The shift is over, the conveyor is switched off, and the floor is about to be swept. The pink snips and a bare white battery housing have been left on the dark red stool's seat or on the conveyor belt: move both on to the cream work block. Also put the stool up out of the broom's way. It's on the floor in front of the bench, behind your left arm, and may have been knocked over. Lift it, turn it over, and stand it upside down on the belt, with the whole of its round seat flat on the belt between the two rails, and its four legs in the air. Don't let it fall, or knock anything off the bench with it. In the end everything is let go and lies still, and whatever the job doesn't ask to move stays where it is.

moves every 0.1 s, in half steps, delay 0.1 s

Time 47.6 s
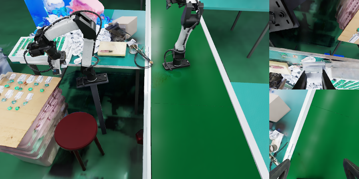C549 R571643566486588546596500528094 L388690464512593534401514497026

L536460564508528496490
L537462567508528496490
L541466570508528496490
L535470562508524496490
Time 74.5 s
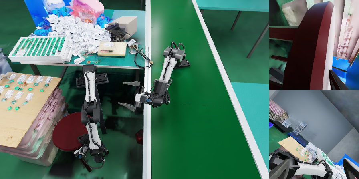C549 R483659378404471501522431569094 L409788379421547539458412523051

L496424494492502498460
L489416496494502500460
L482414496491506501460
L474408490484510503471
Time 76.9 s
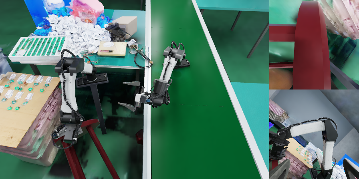C549 R483659378404471501522431569094 L410737370467592521452465580030

L488376524475520492490
L491378522471520491490
L495380523470522490490
L499384523468522490490
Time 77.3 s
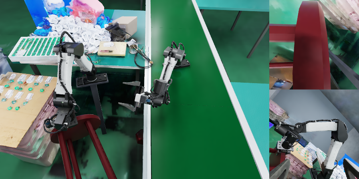C549 R483659378404471501522431569094 L410720372480598506458486590030

L504388520466522487490
L508390515463520486490
L515392513459520483490
L520392511456518482490
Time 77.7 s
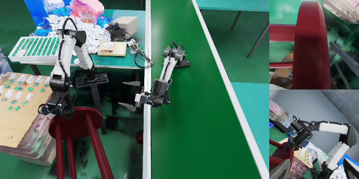C549 R483659378404471501522431569094 L411707376488599493465502594030

L531392508452514480490
L541390505449510477490
L558394504449502477490
L569396501449494475490
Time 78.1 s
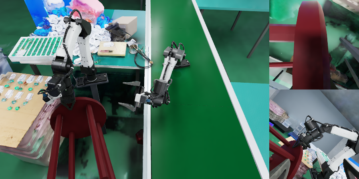C549 R483659378404471501522431569094 L416695383497597476471522593030

L572406498451490476490
L569418493457486478490
L563426487460486481490
L555432480463486484490
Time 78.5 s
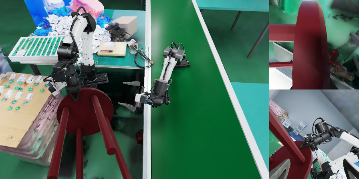C549 R483659378404471501522431569094 L424687389507593464470537588030

L544434474463490486490
L538436468462492488490
L534436465464492488490
L530436459464492488490
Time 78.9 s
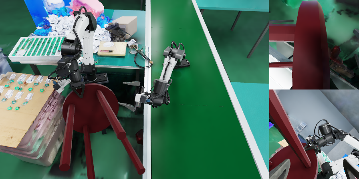C549 R483659378404471501522431569094 L429685393513591461468541585030

L530436459464492488490
L530436459464492488490
L532434460463492490490
L529434457463492490490
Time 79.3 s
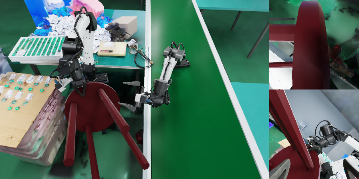C549 R483659378404471501522431569094 L431685394516590459467544584030

L527436454466494489490
L523438455466496489490
L519440454467496492490
L519440454467496492490
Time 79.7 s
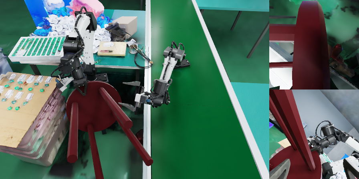C549 R483659378404471501522431569094 L433684395517589458466545583030

L518440451467496492490
L518440449467496492490
L518438449467496492490
L516440450466496493490
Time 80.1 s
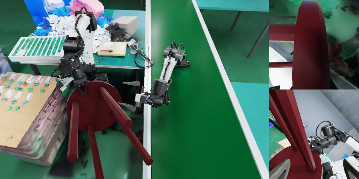C549 R483659378404471501522431569094 L434684395518589458467546583030

L510444451468498494490
L503448451472498497490
L498456453475500500490
L496464461479500502490
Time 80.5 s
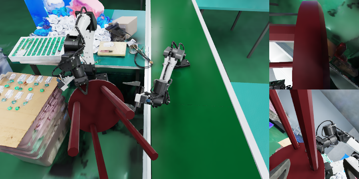C549 R483659378404471501522431569094 L436679393522585452467553578030

L495478469484502503490
L495490482491502501490
L496496492
L497500497
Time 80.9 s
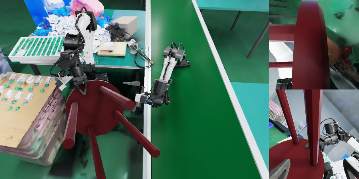C549 R483659378404471501522431569094 L436676389522581446467558575030

hold
hold
R490496499500502500491
R479494500499502502491
R457486497497504503495
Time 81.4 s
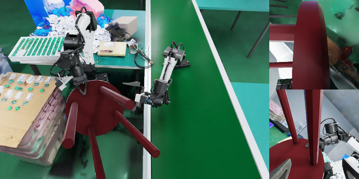C549 R483659378404471501522431569088 L436676389522581446467558575030

R439484493497504503500
R422490496501506503500
R418500499506504502500
R434508496506502500500
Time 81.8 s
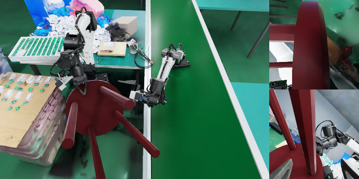C549 R475653378405469506526435572086 L436676389522581446467558575030

R448510492506498500500
R460510487506496500500
R464508488506496502500
R464508493
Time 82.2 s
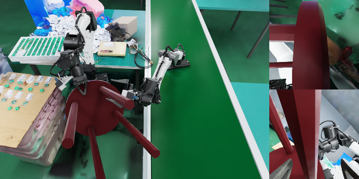C549 R469652378405469506526434571086 L436676389522581446467558574030

R470512497
R472512497
R472512497
R470508497
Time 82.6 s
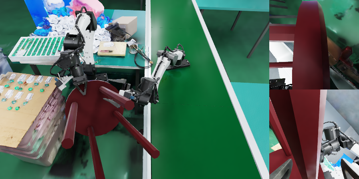C549 R466651377405469506526434570086 L435676389522581446467558575030

R471510499
R473512500
R477514499
R479514500
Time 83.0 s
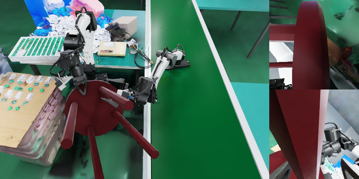C549 R465650377405468505526434570086 L435676389521581446468558575030

R481514500
R483514501500498500460
R482514503500500500460
R482514503502500501460
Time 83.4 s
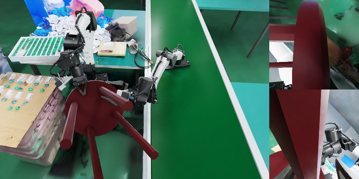C549 R464651377405469504525433570057 L435676389521581446468558575030

R486506506500500500460
R491500510497502501463
R491494514497504501470
R492494512497504501470
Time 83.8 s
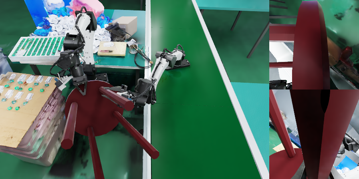C549 R463653375405469503524432570032 L435676389521581446467558575030

R494494513497504501470
R494494513
R494494511
R494494511
R494494511
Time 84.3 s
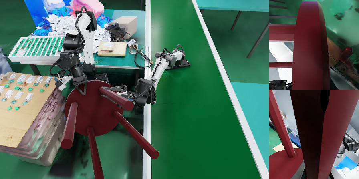C549 R463653375405469503524433570032 L435676389521581446467558575030

R494494511
R496494511
R496494511
R497494510
R497494510 L501500503500498500540
R497494510 L501500503500498500540
R498494508 L501504504502500501540
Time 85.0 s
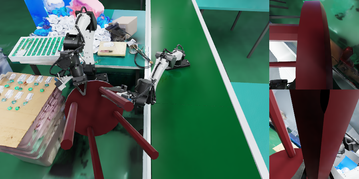C549 R463654375405469503524431569032 L435675388522580444468560573052

R504486506493500502490 L497520516510500503512
R507484504491500501490 L496522518511500504507
R510482503489500503490 L498522518511500504500
R511482504489498503490 L498522518511500504500
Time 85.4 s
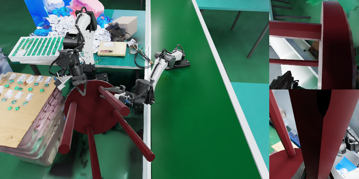C549 R461655376405470502524429566032 L436674387523578442468562572080

R511482504489498503490 L496522518511500504500
R510482503491498503490 L497522516511500504500
R510482503491498503490 L497520516510500503500
R510482501491498503490 L496518513510502503500
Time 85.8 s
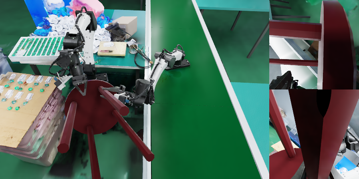C549 R461655377405470504525430567032 L436674387523579443468561572080

R509482499492496504490 L496516511508502502500
R509482497494496504490 L494514511508502502500
R510482495497496503490 L489496520506502502500
R508480494 L485480527
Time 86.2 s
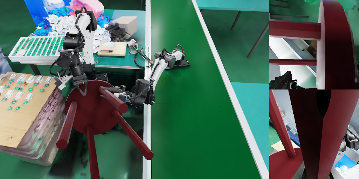C549 R461656377405470505525431568032 L436675388523580445467560573080

R508478494 L478454541
R509474492498494506490 L475430551
R509474492498494506490 L479426552
R512466489495492503490 L485428558
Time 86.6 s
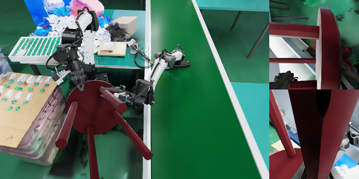C549 R461656378405471506525431568031 L432668392520580444467559574081

R514458490494492500490 L490432564508494496500
R515450486493490502490 L495458568514496494500
R528414478485484501490 L504480566519496493500
R542378474475478500490 L509494564521494492500
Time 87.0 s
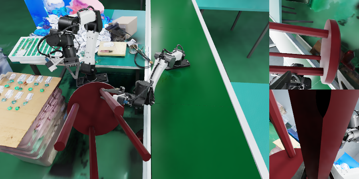C549 R461660378403475506522429567031 L428654397518577439466563569081

R557350472466472500490 L511502552520496492500
R554358477467476504490 L510506541518498491500
R564360472465472504490 L513514531518498491500
R558386470470474503490 L512514527518500491500
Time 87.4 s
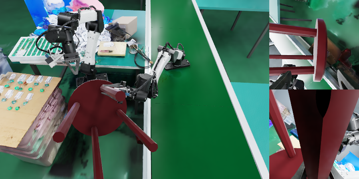C549 R464648377402479504517435574031 L428652401519578440465562570081

R563404466474470496490 L509512524515500492500
R573410462473464491490 L507512523515502492500
R569420463477466493490 L507512519513500492500
R581422457474462490490 L506510514511500493500
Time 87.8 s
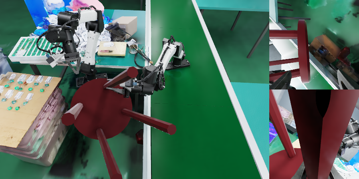C549 R470639374401484497508442581031 L429653402520579443465561572081

R592424454470458488490 L503508509508500496500
R581436463472462489490 L503504505
R590448462473460487490
R594458461471458485490
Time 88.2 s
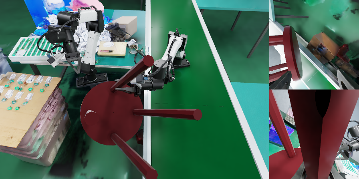C549 R480636369402491483491447584031 L430653404522581445467559574081

R576462474475468488490
R580470473475466486490
R586474473474462483490
R591482477473458479490
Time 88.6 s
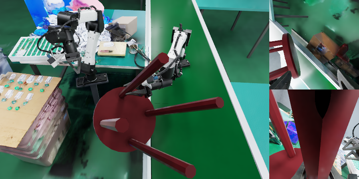C549 R490639364405501468472450582031 L430653404522581446467559574081

R598482477473454479490
R600482477469452478490
R597482479467452477490
R592482481467454477490
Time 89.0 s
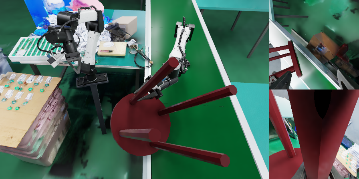C549 R504649361417516447446457572031 L430653404522581446467559574081

R589482484466454476490
R590480489466454476490
R592478489464454476490
R595470491461454477490
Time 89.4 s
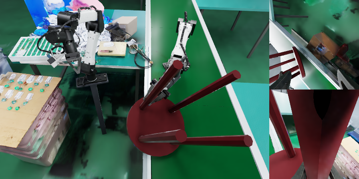C549 R513658363430526433429466561031 L430653404522581446467559574081

R598466489459452478490
R604470491457450476490
R605466494457450478490
R604466498459450476490
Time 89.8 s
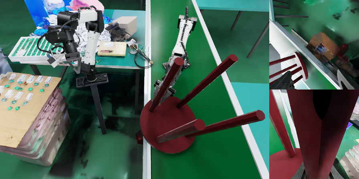C549 R524665366448531420415480548031 L430653404522581446467559574081

R605468500461450479490
R599462498461454479490
R594466501462456480490
R585460498464460482490
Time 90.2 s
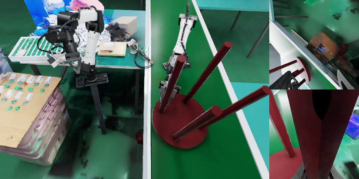C549 R536671370467531411406493532031 L430653404522581446467559574081

R580460498465462485490
R567462494468468488490
R557468491470474488490
R542474486471480491490
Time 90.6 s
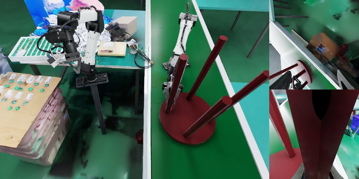C549 R544675373482529406402500519031 L430653404522581445467559574081

R533482483473486491490
R527492481477488493490
R521504480479492493490
R520520477482492492490
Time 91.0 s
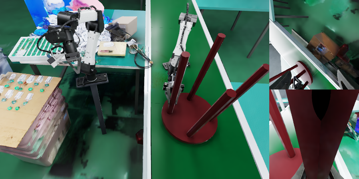C549 R547675374486523404401501515031 L430653404522581445467559574081

R517536478486494491490
R519544479489492490490
R519544481490492491490
R518550483492494491490
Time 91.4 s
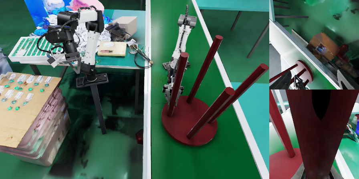C549 R547679373486519403401502514031 L430653404522581445467559574081

R519556487496494492490
R518556489498494493490
R518558489502494494490
R518560491504494495490
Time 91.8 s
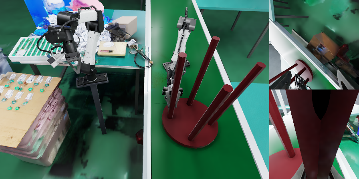C549 R547681372487516402401504514031 L430653404522581445467559574081

R517564493506496496490
R517564493505496497490
R517566493507496498490
R517570493509496499490
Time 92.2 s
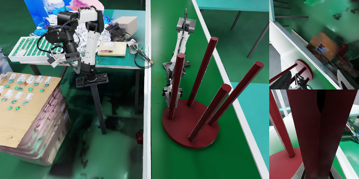C549 R547682372488514402401506513032 L430653404522581445467559574081

R516570495509496499490
R516570495511496497490
R516570495513496498490
R516572495513496498490
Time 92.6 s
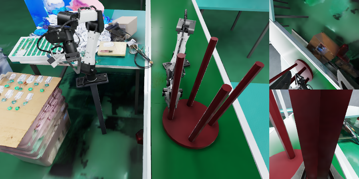C549 R547681372488512401401506513032 L430653404522581445467559574081

R516572495513496498490
R516572497513496498490
R516570497515496499490
R515570499518496497490
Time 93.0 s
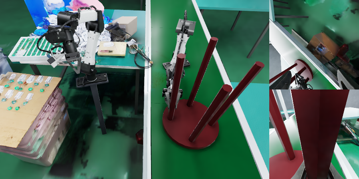C549 R547681371488509401401506513032 L430653404522581445467559574081

R515570500520498498490
R515570500522498497490
R514570502522498497490
R514570502522498497490
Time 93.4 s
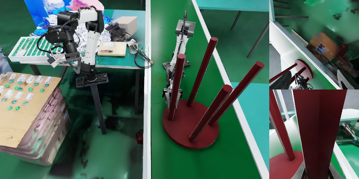C549 R547681371488507401401506512032 L430653404522581445467559574081

R514570502522498497540
R512570502522498497540
R511566504524498497540
R493550508520502498512
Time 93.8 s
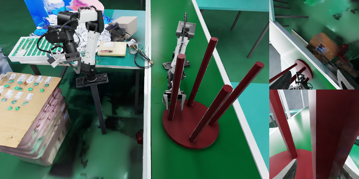C549 R550684370491509401401506510071 L430653404522581445467559574081

R488540511517502499507
R489534509515502499500
R489526507513502500500
R490516505508502501500
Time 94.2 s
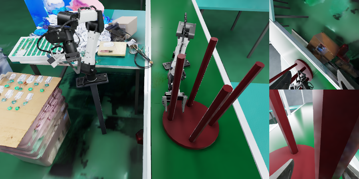C549 R551688370491515402401507510080 L430653404522581445467559574081

R492506504
hold
hold
R501496503
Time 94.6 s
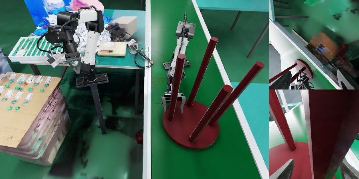C549 R550690371490518402401506511080 L430653404522581445467559574081

R503492505
R505482525
R503466543
R504444558493500502500
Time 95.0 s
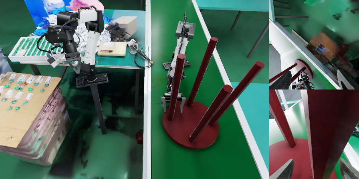C549 R550693374490522403401507512080 L430653404522581445467559574081

R504424554486500504500
R508428547486498504500
R509444538489498503500
R507462525493496502500
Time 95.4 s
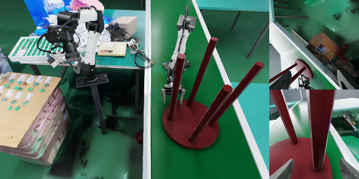C549 R550687383489520403401507513080 L430653404522581445467559574081

R506466521493498502500
R505466518493498502500
R506464521493498502500
R505460518491498503500
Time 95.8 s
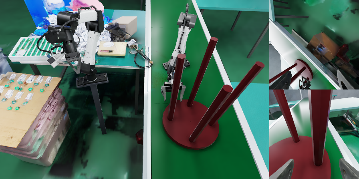C549 R551686386489521403401508512080 L430653404522581445467559574081

R505462516491498503500
R505466516492498504500
R505468512492498504500
R503466509492498504500
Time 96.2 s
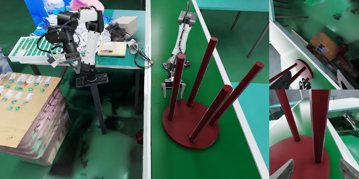C549 R551684389489521403401507512080 L430653404522581445467559574081

R503468509491498503500
R504472508493498502500
R503472505491498503500
R504470501491498503500
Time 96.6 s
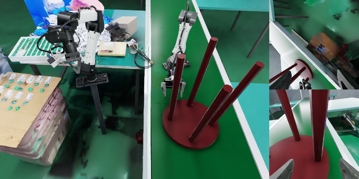C549 R551684390490521403401508512080 L430653404522581445467559574081

R504470501491498503500
R503470499491498503500
R503468499491498503500
R503472499491498503500
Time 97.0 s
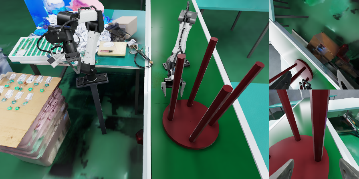C549 R551682391490520403401507512080 L430653404522581445467559574081

R500478500493500502500
R501486498
R499490497
R499492497
